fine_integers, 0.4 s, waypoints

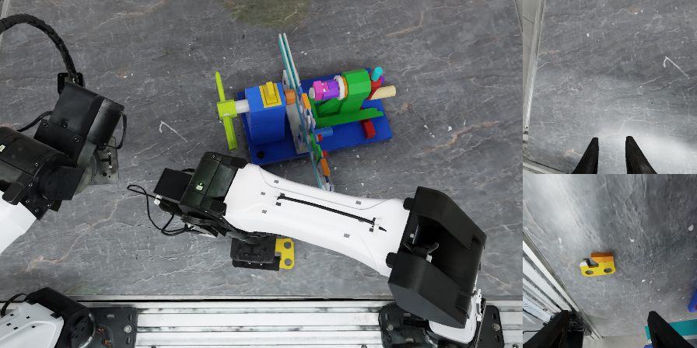R 142 -20 94, 1 -31 -95, 99 -11 5, 73. L 248 264 175, 43 25 -87, 14 -97 -21, 26. Camera 3 6 815, 32 -1 -95, -1 -100 1
14215,-2024,9400,21580,19091,-2942,7294,24812,26412,17515,-28251,-1298,-6671,2585

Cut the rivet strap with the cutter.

12946,-1733,6278,20306,19807,-3973,7339,24818,26410,17525,-28251,-1299,-6675,2562
